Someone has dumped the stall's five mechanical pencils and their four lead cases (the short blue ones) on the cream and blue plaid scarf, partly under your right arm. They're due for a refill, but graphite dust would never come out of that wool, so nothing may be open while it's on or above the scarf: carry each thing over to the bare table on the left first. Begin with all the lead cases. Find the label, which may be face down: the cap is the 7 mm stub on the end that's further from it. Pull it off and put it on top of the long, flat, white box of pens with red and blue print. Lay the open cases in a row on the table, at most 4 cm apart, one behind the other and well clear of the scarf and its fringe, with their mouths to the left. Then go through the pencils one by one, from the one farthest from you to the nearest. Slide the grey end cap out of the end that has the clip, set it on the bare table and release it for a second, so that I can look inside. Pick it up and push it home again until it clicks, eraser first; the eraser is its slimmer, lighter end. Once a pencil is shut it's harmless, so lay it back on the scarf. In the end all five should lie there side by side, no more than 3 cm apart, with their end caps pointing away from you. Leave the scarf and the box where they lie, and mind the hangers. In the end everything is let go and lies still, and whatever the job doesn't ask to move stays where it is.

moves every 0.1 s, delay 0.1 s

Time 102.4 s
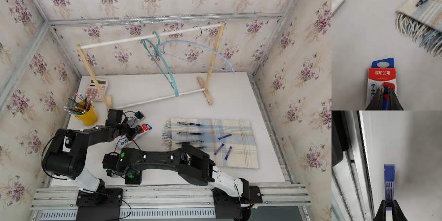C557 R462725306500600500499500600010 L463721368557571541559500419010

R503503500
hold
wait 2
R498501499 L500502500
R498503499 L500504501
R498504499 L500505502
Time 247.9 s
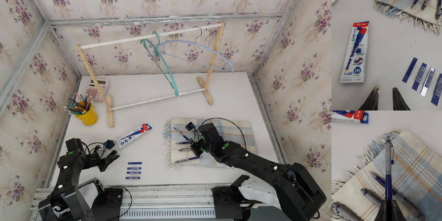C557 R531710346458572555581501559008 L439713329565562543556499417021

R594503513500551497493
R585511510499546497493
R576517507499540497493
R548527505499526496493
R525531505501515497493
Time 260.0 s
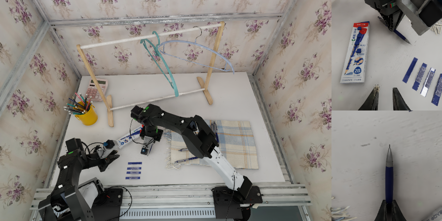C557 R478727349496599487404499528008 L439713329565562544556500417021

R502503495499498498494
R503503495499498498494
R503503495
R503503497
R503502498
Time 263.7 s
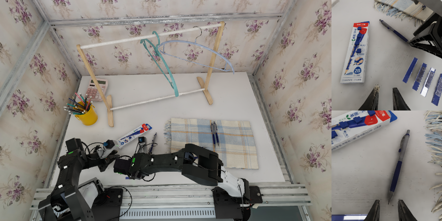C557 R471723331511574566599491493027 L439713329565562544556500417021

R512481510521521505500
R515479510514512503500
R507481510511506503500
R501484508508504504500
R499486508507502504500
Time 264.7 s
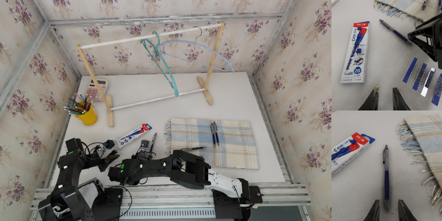C557 R475719334522561576597497474027 L439713329565562544556500417021

R498496499
R499497499
R499497500
R499497500
R499497500
R499498499
hold
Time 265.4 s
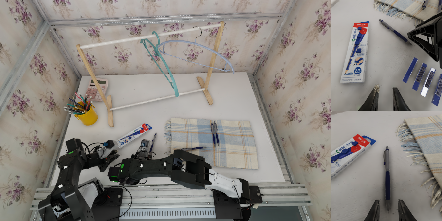C557 R474718334521561576597498474027 L439713329565562544556500417021

hold
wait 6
R501504502500500501510
R501506504500500501510
R502507504499500500505
R503508505
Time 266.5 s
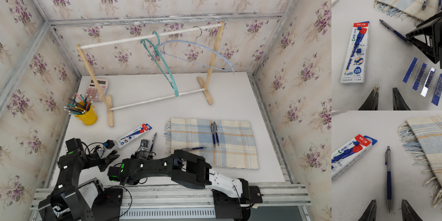C557 R474719334520561576597499475036 L439713329565562544556500417021

R504509506
R505510506
R506511506
R505511506499499499500
R504509505
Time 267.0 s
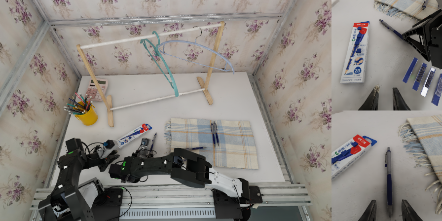C557 R475721337521561576597498475036 L439713329565562544556500417021

R503508505
R502508505
R503508505
R504509505500499500500
R504509506
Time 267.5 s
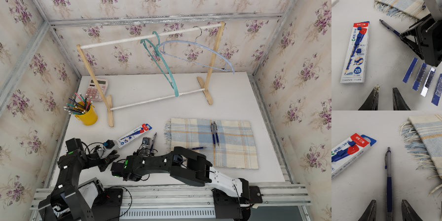C557 R475723339520562576597498476036 L439713329565562544556500417021

R504508505
R502508503
R501509500
R501509499
R502511498
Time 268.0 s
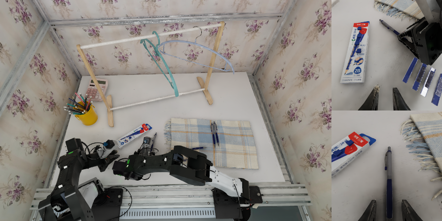C557 R475725340519562576597499477036 L439713329565562544556500417021

R503514497
R504516496
R504518496
R504520495
R504522494
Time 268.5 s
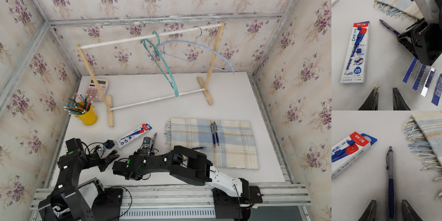C557 R475725340518562576597500477036 L439713329565562544556500417021

R505525493
R505527492
R505529492499500497500
R506530492499500496500
R506528493499500496500
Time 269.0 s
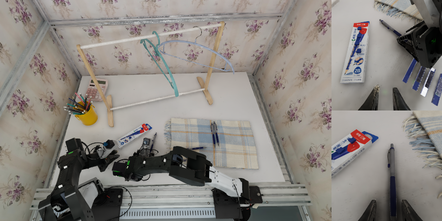C557 R474726339517562577597501477036 L439713329565562544556500417021

R506526494499501496500
R507524494499501497500
R507523494499501497500
R506522494499500497500
R506521494499500496500
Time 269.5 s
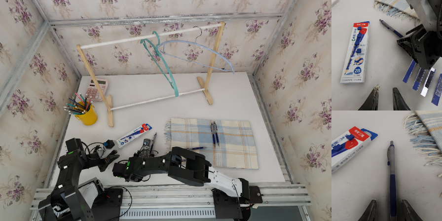C557 R474728339517562577597501477036 L439713329565562544556500417021

R506519495499500496500
R500500500500500500500
R500500500500500500500
hold
hold
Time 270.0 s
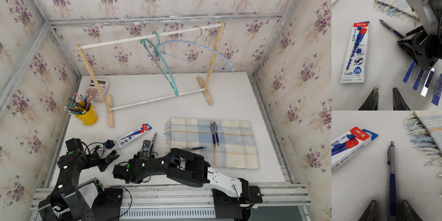C557 R474728338518559579597501478036 L439713329565562544556500417021

R500501500499500500464
R500501500499500500464
R501501500499500500486
R501501500499500500494
R501501500499500500494
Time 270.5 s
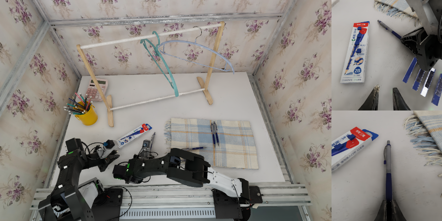C557 R474728338517559579597501478008 L439713329565562544556500417021

R501501500499500500494
R501492500499497500494 L503507501
R500482500499494500494 L505515503
R500473500499492500494 L507522504
R497464501500490500494 L506525505
R493465503501492502494 L504524508
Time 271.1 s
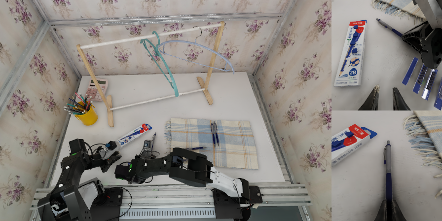C557 R476727337515561577599497483008 L441718329566562542554499416021

R491468504503495504494 L503523510502498502500
R492475505503497504494 L501515510503498502500
R495481505503498503494 L499506510504498502500
R496480505503488503494 L497501509504498502500
R496478506502477504494 L498501504
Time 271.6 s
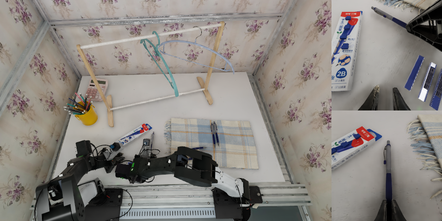C557 R476725337510562578599497490008 L443723331566562543555498417021

R495477506501461505494 L499502501
R485476508499449508494 L500503500
R476476509499440509494 L500503500
R466474508500434510494 L500502499
R462471504501430511494
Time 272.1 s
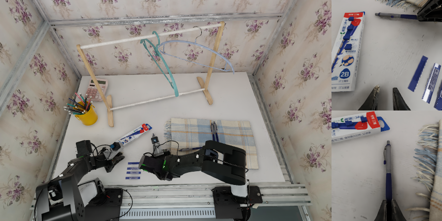C557 R486725339473571565591496542008 L442724332565562544556500417021

R464472498501427510494
R467475497502425509494
R469477497502424508494
R468481502504423508494
R467486506504423508494
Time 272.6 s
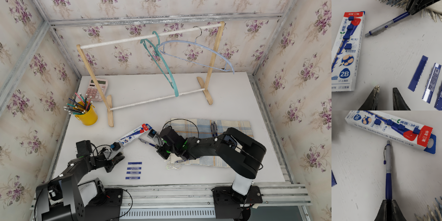C557 R481721345434573521535505594008 L442724331565562543556500417021

R473495505503424506494
R483502501501425504494
R488509489499439503494
R493515478497453503494
R501518467494470501494
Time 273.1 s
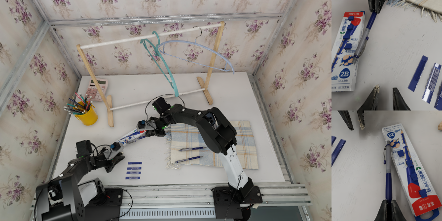C557 R470722356435571473460498591008 L442724331565562543556500417021

R500518470494482501494
R498513479495490502494
R498514487497494501494
R499513490497496500494 L508503505
R499512492497497499494 L516505511
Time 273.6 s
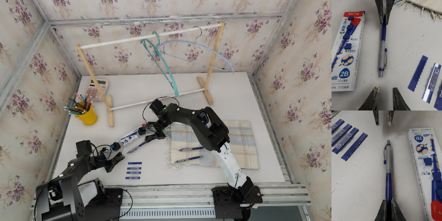C557 R470726350438568462447499585008 L443724331565562543555499417021

R500511493497498499494 L514504511
R500511493497498498494 L504499514501496500500
R500511494497498498494 L496496514503495500500
R500511494497498498494 L496496511503496500500
R500510495498499498494 L497497508502498500500
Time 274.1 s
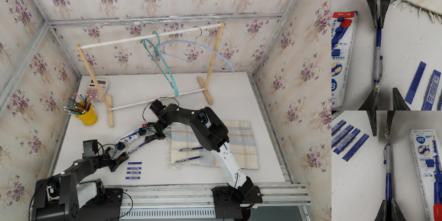C557 R469726350437567460446500584008 L447726332566563541554497416021

R502508496499500497494 L498497507
R503507497500500496494 L498498505
R503507498500500497494 L498497505
R503506499500500497494 L499498504
R503506500 L499498503
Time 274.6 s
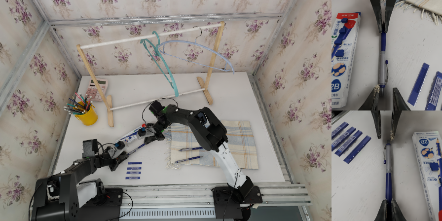C557 R469727349438566458445501584008 L447726333566562542555498417021

R503505500 L499498503
R503505500 L500498502
R503505500 L500498502
R503505500
R503505500
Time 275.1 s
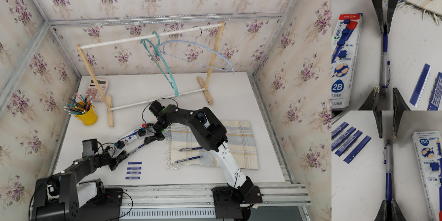C557 R469727349438566458445501583008 L447725334566562543555499417021

R503504500
R503504500
R503504500
R503504500 L499503498
R503504500 L498506496
R503504500 L498506496500501500500
R503503500 L500505498
R503504500 L501505499
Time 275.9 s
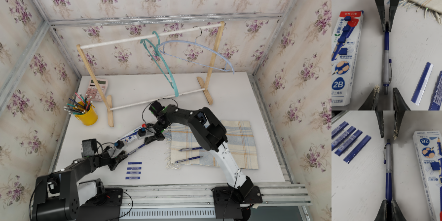C557 R469727349438566458445501583008 L446726334565563542556498417021

R503503500 L501506500
R503503500 L501506500
R502503500 L501504499
R502503500 L502502498
R502503500 L502502497
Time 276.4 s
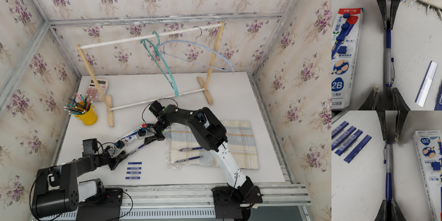C557 R469727348438566458445501583008 L445728335565563542556498417021

R502503500 L502502496
R502503500 L502503495
R502503500 L502503495
R502503500 L502502496
R502503500 L502500498
